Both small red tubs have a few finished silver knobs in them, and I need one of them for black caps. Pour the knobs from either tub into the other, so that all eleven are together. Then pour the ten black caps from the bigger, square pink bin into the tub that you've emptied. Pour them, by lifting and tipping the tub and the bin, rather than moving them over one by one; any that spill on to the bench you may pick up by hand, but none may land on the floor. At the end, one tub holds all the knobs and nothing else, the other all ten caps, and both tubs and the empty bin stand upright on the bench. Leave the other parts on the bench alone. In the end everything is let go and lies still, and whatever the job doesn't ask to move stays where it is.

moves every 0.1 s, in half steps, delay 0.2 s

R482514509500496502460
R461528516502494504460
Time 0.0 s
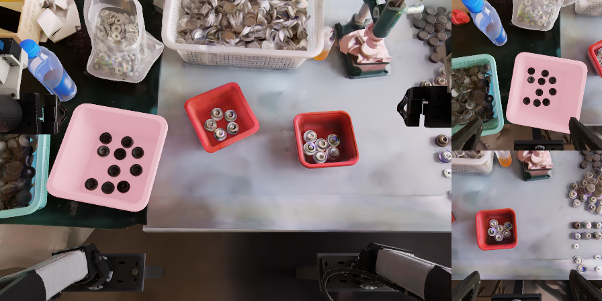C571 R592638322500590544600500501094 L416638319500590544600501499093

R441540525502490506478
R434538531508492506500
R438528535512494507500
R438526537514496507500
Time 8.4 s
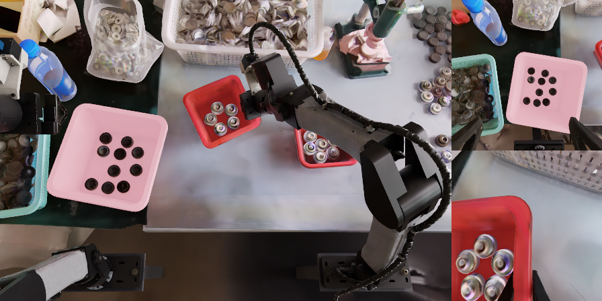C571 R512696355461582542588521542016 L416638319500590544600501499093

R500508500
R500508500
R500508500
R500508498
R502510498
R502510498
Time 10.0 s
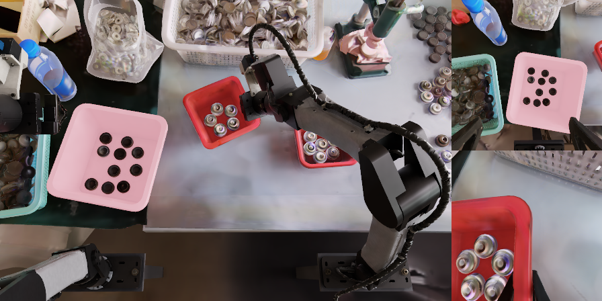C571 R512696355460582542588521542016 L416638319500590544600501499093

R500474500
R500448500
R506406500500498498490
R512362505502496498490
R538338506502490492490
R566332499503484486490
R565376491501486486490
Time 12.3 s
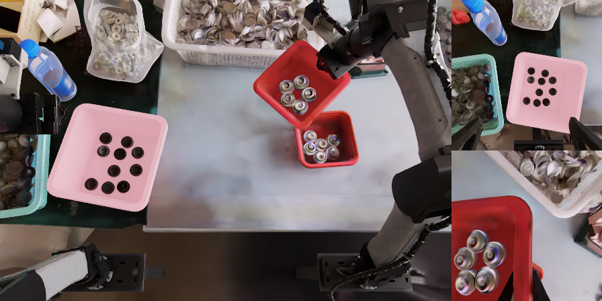C571 R555659359479593530574495567016 L416638319500590544600501499093

R584486470491478470490
R584486466492476468490
R588484464492474466490
R596480467492476462490
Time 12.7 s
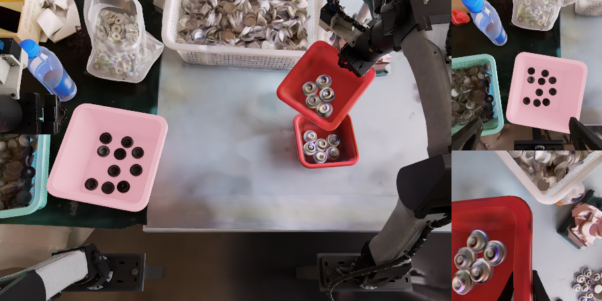C571 R567656359487595530567486573016 L416638319500590544600501499093

R590480464492476462490
R578480464494478464490
R560486465491482470490
R552484462493484470490
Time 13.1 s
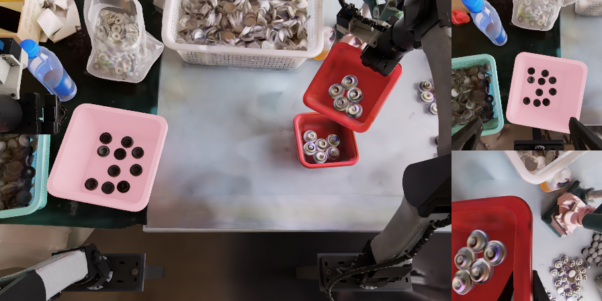C571 R579654358498595531558476578016 L416638319500590544600501499093

R546480462493486470490
R544478460495488470490
R542474460497490472490
R540472460499492474490
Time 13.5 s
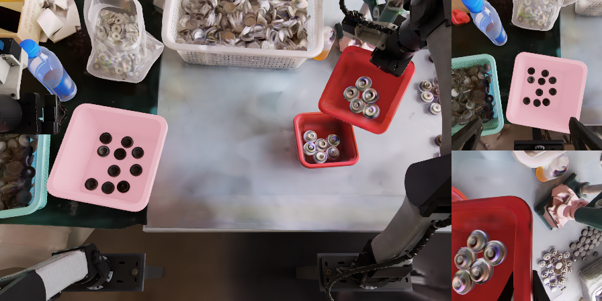C571 R584654358506595530550471581016 L416638319500590544600501499093

R538470464499494476490
R538466464504494466490
R536464464506492454490
R530466463504494458490
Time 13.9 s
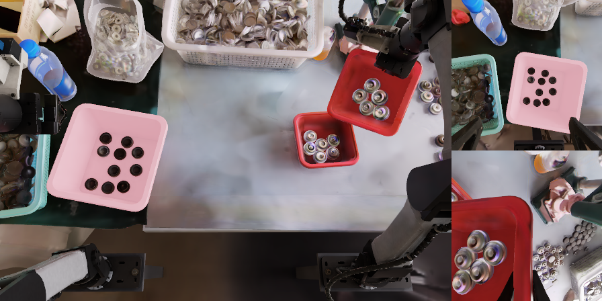C571 R587654357512594532545466582016 L416638319500590544600501499093

R524464469504496468490
R521466477501498480490
R523474475499498484490
R521476471497498486490
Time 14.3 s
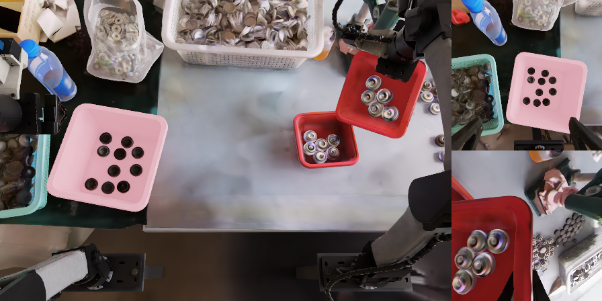C571 R589653356522591535540459582016 L416638319500590544600501499093

R519476471497498486490
R515478473497498488490
R511484475496500492490
R507494482
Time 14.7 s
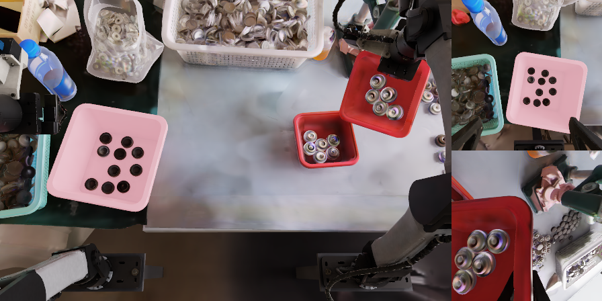C571 R590650355526590536537457582016 L416638319500590544600501499093

R502502492
R500506498
R500506502
R498504504
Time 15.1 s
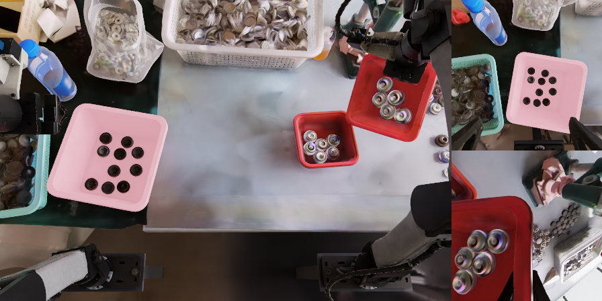C571 R591649352528590534536457583016 L416638319500590544600501499093

R498504504
R498504504
R498504504
R498504504
R498504504
R500504504
R500504504
R498504504
R500504504
R500504504
R500504504
R498504504
R496508508504500494490
R494510510509500486490
R489514514515502473490
R489504514524504463490
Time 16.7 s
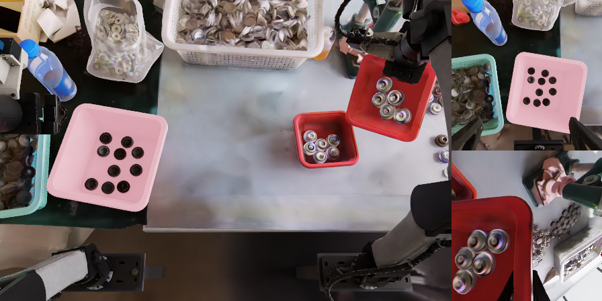C571 R591651353529589534535457583016 L416638319500590544600501499093

R491482516534506456490
R495464516542510452490
R490462506540510450490
R482474493536508450490
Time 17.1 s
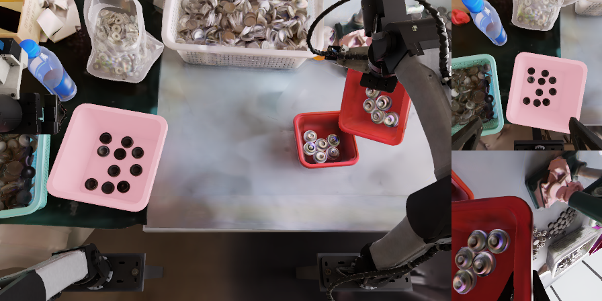C571 R585659354543581539523448582016 L416638319500590544600501499093

R477484481528506453490
R477486475524504457490
R485478477522504461490
R489474477522504463490
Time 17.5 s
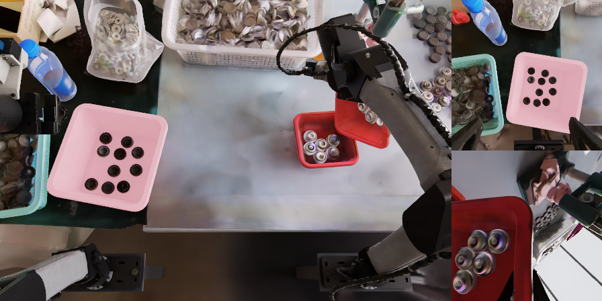C571 R578663352557568546508439579016 L416638319500590544600501499093

R493472480520504465490
R495474480520504465490
R495474482520504465490
R497478482518504465490
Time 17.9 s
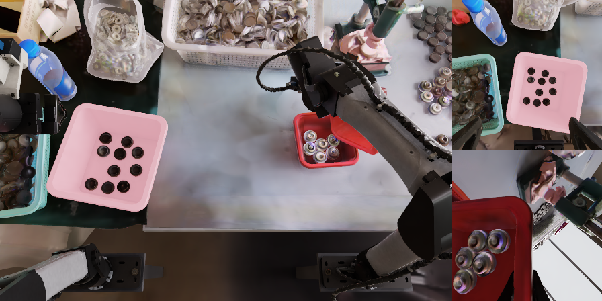C571 R572664350563558551498435576016 L416638319500590544600501499093

R495480482518504465490
R495486484516504463490
R491492484514502463490
R491494484512502463490
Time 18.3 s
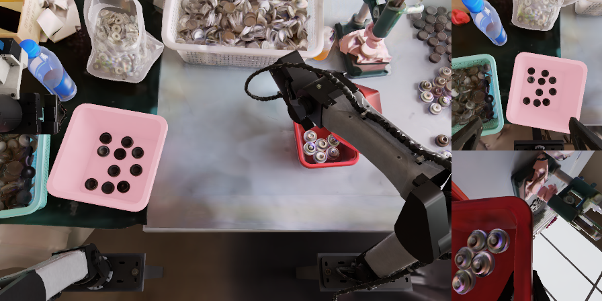C571 R569664348567549555491431572016 L416638319500590544600501499093

R493494482512502467490
R497492484509502470490
R501496484507502474490
R501498484505502474490
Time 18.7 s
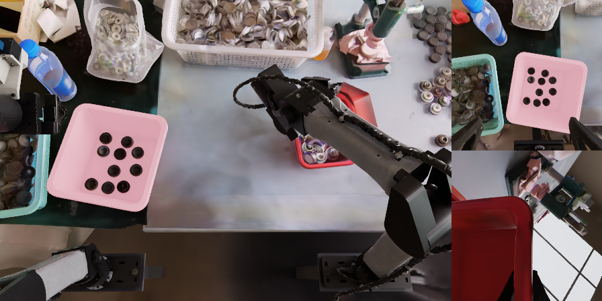C571 R564664347571537559482428567016 L416638319500590544600501499093

R501500484503500474490
R499500484503500474490
R501498484503500478490
R507496486501500480490
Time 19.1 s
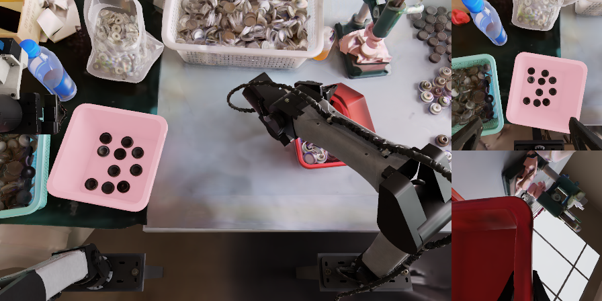C571 R562665346573532561478427565016 L416638319500590544600501499093

R511494488501500482490
R512492491501502482490
R512492491501502484490
R510492490499500484490
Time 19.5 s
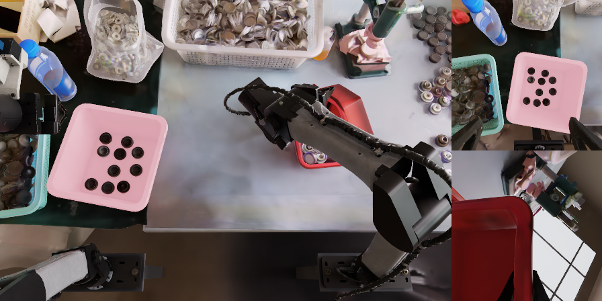C571 R561666346573531561477427564016 L416638319500590544600501499093

R510490492499500484490
R508492492499500486490
R506496492499500488490
R504500494498500492490
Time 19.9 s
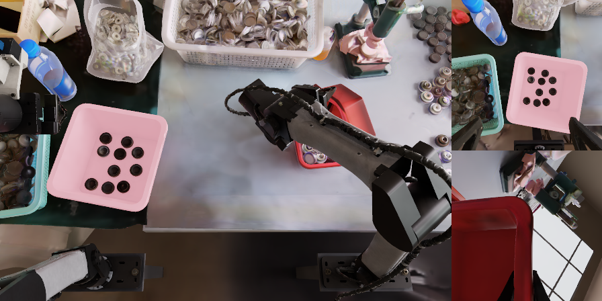C571 R562665345574528561475427564016 L416638319500590544600501499093

R502502498
hold
hold
hold
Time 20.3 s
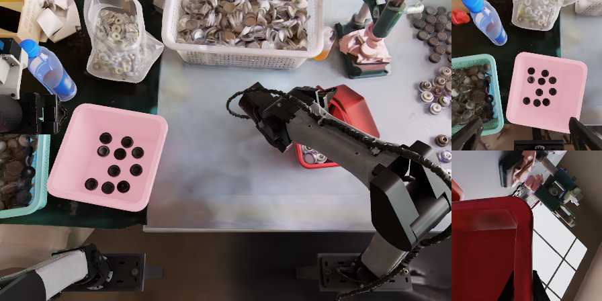C571 R562665345575525561471429565016 L416638319500590544600501499093

hold
R502490502496500510490
R504480502493500520490
R502468506486500533490
R496452508484500547490
R490444510483500557490
R484448505481498561490
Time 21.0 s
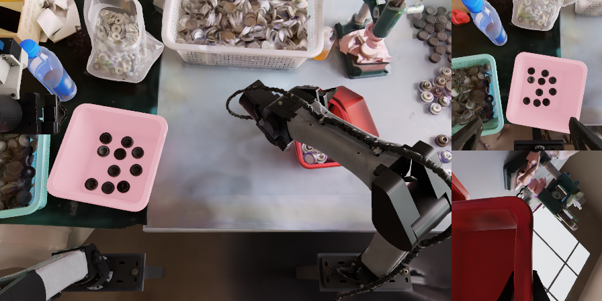C571 R562664345574531559475431568016 L416638319500590544600501499093

R474468503475496561490
R464484500473496561490
R452496502473496563490
R442512503471496563490
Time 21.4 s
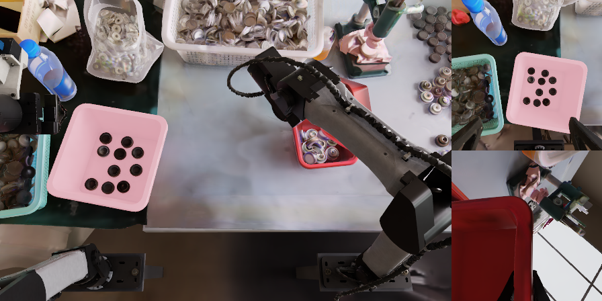C571 R560656348563555555496432573016 L416638319500590544600501499093

R430532505469496563490
R424544506469496563490
R414538506471496565490
R406528507475498567490
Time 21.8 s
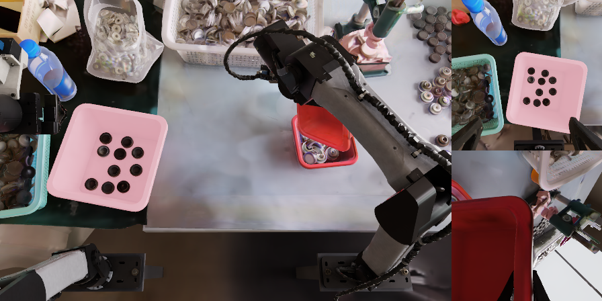C571 R552658350547575547511442581016 L416638319500590544600501499093

R397520509477500569490
R393518509477500569490
R389522509475500569490
R388524507475498569490
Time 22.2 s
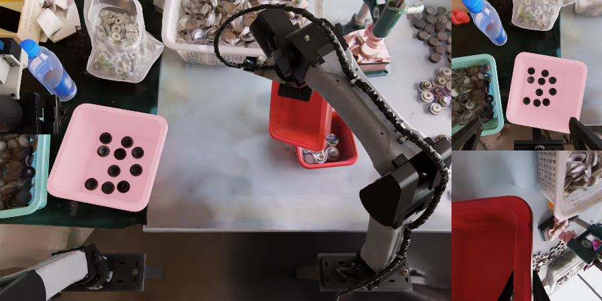C571 R542662351529588539523454586016 L416638319500590544600501499093

R384528506475498569490
R384528506475498569490
R404514507481500559490
R403516509485500559490
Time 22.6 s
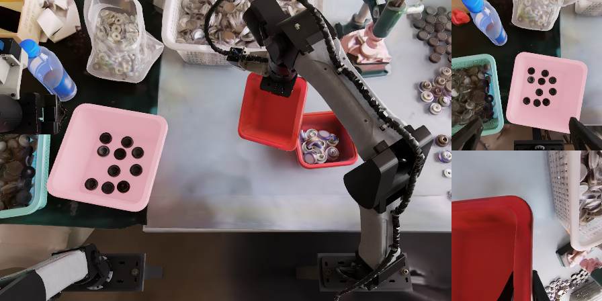C571 R528668353505596526534474591016 L416638319500590544600501499093

R399516513487500561490
R407512516489500558490
R407530516485498557490
R405544515483498559490
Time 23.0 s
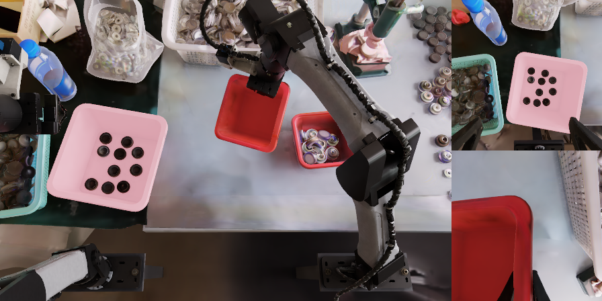C571 R518673354487597519539487591016 L416638319500590544600501499093

R413536514485498555490
R413540516487498557490
R413540518487498561490
R419534518489498560490
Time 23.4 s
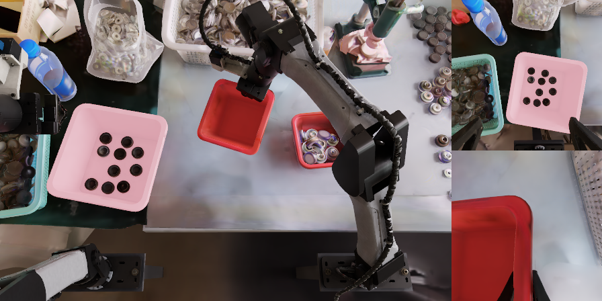C571 R511683354473596511541501591016 L416638319500590544600501499093

R429538521491496558490
R437536519493496554490
R443532515495496552490
R449514516498496544490
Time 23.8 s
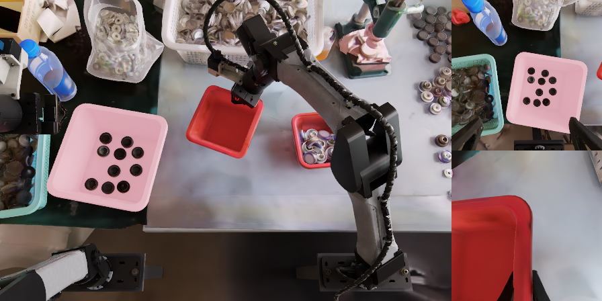C571 R506694354459591505542514590016 L416638319500590544600501499093

R453504516502494538490
R457496516504494534490
R463498512503494530490
R468500508501494526490
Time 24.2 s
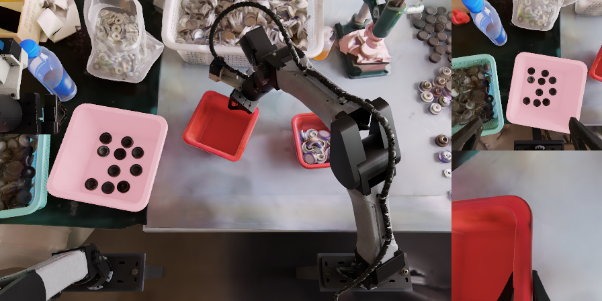C571 R504700355452588504542518589016 L416638319500590544600501499093

R470494509501494526490
R472498507501494524490
R474502505501494522490
R476506505499494520490
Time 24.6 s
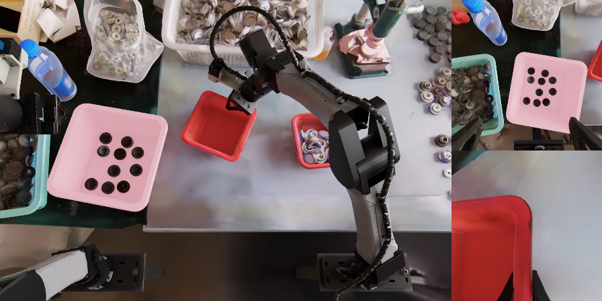C571 R502702356449586505541519589016 L416638319500590544600501499093

R478512505499494518490
R480512505499496516490
R482510503499496514537
R486508503499496512537
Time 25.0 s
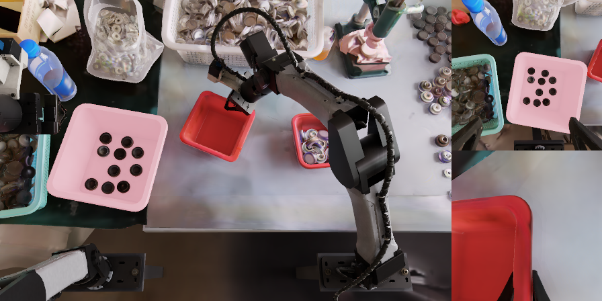C571 R501703356446584505540521589016 L416638319500590544600501499093

R486506503499496512529
R484498503501494514500
R482494503501494514500
R484492503501494514500
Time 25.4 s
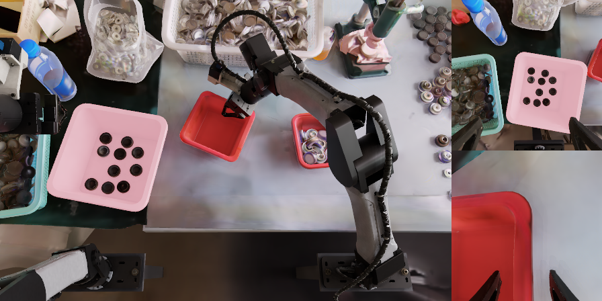C571 R501705356447585505541521589052 L416638319500590544600501499093

R486492501499496512500
R490492500500496510500
R494494498500498506500
R496498498
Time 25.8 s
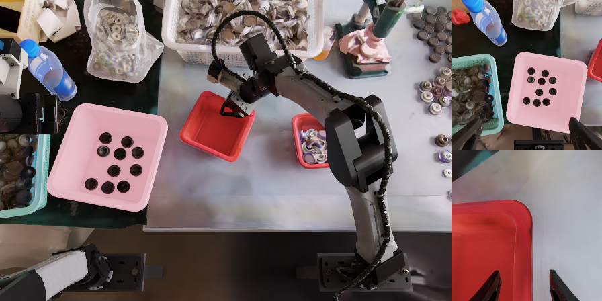C571 R500704356443582504539522590052 L416638319500590544600501499093

hold
hold
hold
hold
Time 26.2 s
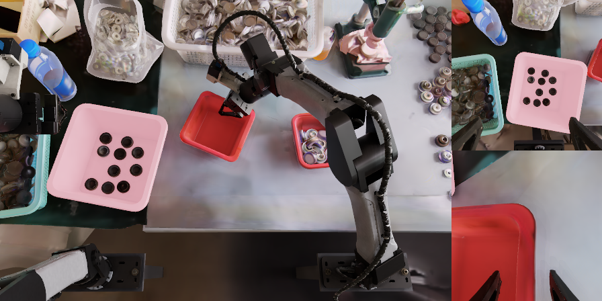C571 R499704356441581504538523590052 L416638319500590544600501499093

R512476503 L518518497498502504460
R524454505 L536536494494502506460
R540432502500502498500 L553554489492504510477
R550406504502506500500 L555554489493502512500
R552388501506508500500 L548550492497498512500
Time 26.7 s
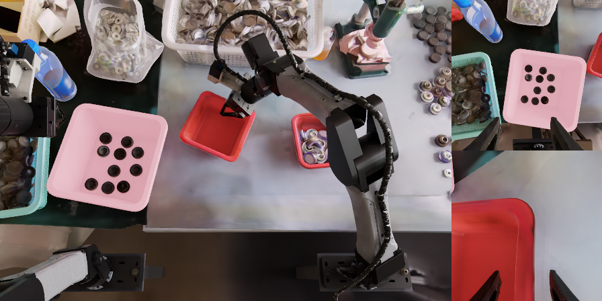C571 R502704356443582502538525589052 L422643317501592539600502494054

R557378491510514500500 L546550494499496514500
R561384479510520498500 L546552496499494514500
R572404467506524494500 L548554496497494514500
R557436477502522494500 L528534501502492510500
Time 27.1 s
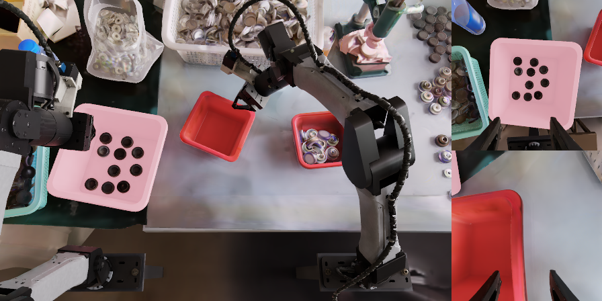C571 R510692356443582506543523587052 L433653314497594533599508488053

R561446479500526492500 L528536501502492510500
R567446475500530490500 L534546500499494512500
R580438468503534488500 L550560494495498514500
R561436479506528492500 L536548498495496512500
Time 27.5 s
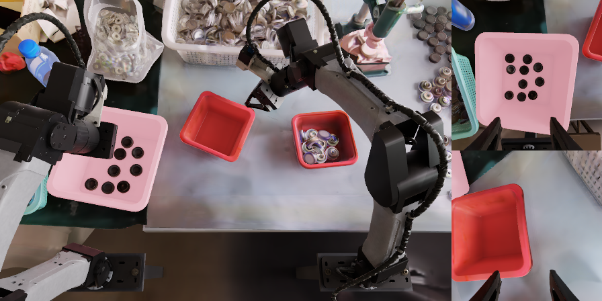C571 R518686352445583511550523583052 L439659313493594532599511487053

R563432481506528492500 L532546500495494512500
R567440477504530490500 L536548500497494512500
R582444468501534488500 L548562492493498514500
R565450473502528490500 L534550496495496512500
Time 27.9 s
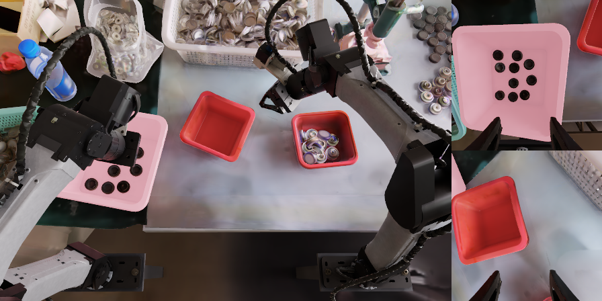C571 R527679348449584519562520576052 L448667312489595528597516484053

R565446473502528490500 L532548496495494512500
R570448469500530490500 L538550496497496512500
R584444462501536488500 L551562490495500516500
R568450469502530490500 L534552492495498514500
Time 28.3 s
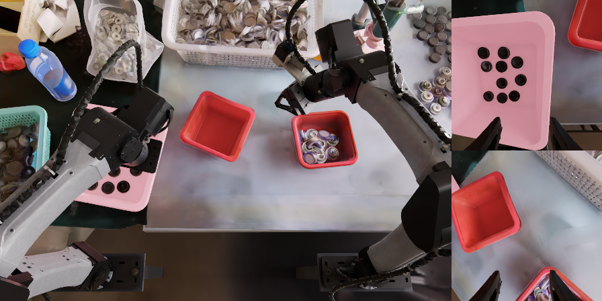C571 R536673345455586525571518568052 L456675310485596525596519482053

R568448467502530490500 L510528498500494510500
R570452465500530490500 L492508502502494506500
R584450460499534488500 L488502501502496506500
R568456465500528490500 L486502499502496506500
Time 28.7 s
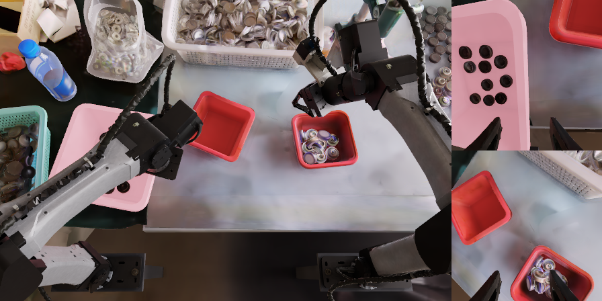C571 R546666342461587531580515559052 L462681309483596522595522480053

R568454463500528490500 L486502499502496508500
R570452461500530490500 L488502497500498506500
R584446458501534488500 L490502498
R566450465502528490500 L492504496
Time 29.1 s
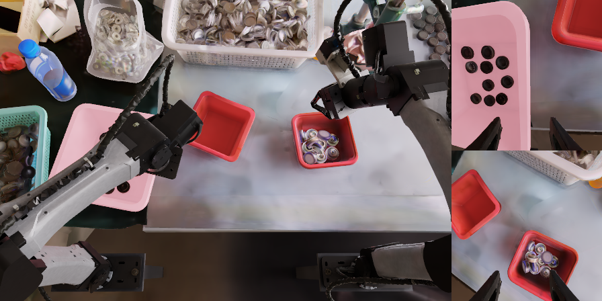C571 R554662338466588534586513550052 L461681310482595523595523481053

R564444465504528490500 L494504496
R568438465504530490500 L498502498
R582430462505534488500
R566438467506528490500
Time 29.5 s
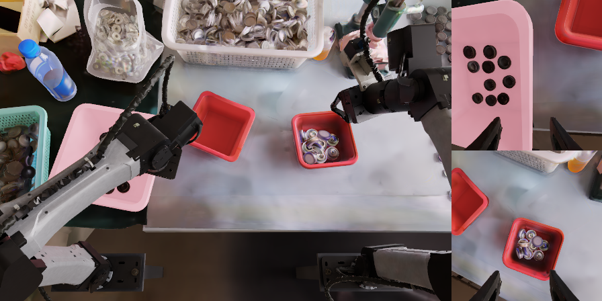C571 R564657334474590536592511537052 L461682310480595523595524481053

R564440463507528488500
R566442457503528488500
R576438458505532488500
R564442463505528488500
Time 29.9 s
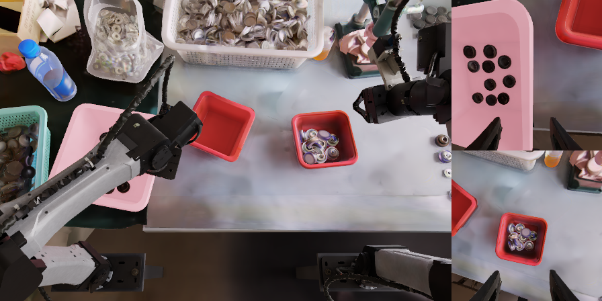C571 R574651330482590539596508525052 L461682309480595523595524481053

R554448461504524490500
R546454464502520490500
R546456466504520490500
R540458468504518490500
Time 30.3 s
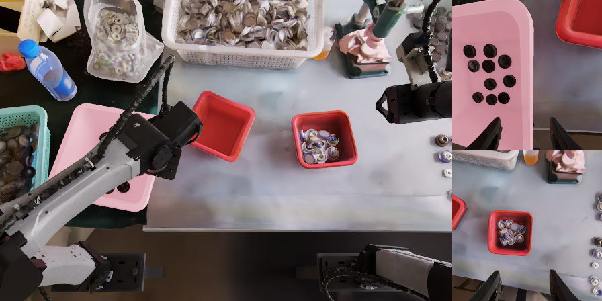C571 R581646328488590541599506516052 L460682309480595523595525481053

R533462472504516490500
R529462473506514492500
R527464475506514492500
R527466475506514492500
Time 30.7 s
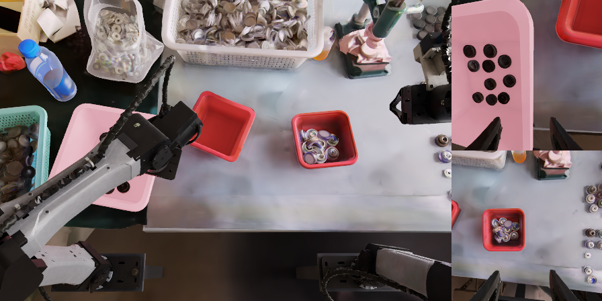C571 R587643325493591541600504509052 L460682309480595523595525481053

R525464477506512492500
R525464477506512490500
R519466479506510492500
R515472481506508492500
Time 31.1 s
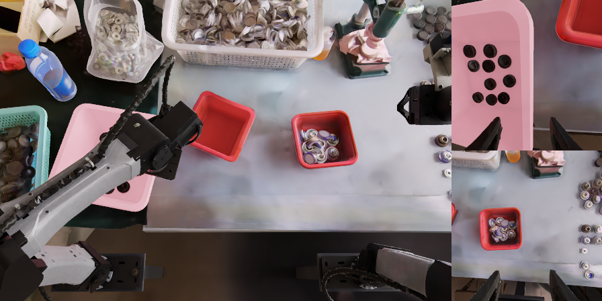C571 R589642324494591541600504505052 L460682309480595523595525481053

R511474483506508492500
R511476484506506492500
R511474484506506492500
R509474484506506492500
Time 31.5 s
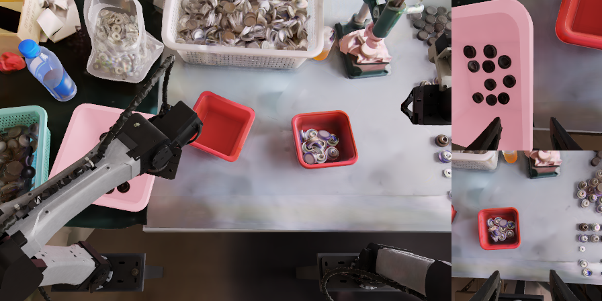C571 R590641324495591541600503504052 L461681309480595523595525481053

R509476486506506494500
R506484490504504496500
R504496496
hold
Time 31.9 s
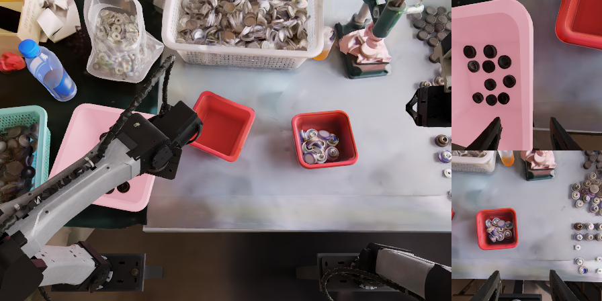C571 R591637322499590544600500502052 L461681309480595523595525481053

R502504502
R500504502
R500504502
R500504502
R500504502
R500504502
R498504502
R498504502
R498504502
R498504502
R498504502
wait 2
L496512502
L494526506502498500500
L488546507
L484566509
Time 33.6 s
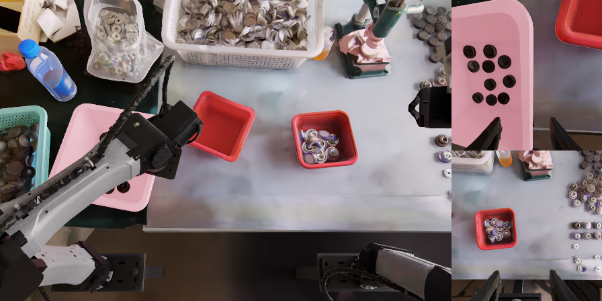C571 R591637321500590544600500501052 L460682310480595523595524482053

L483572511
L489570516
L493560516
L497552516
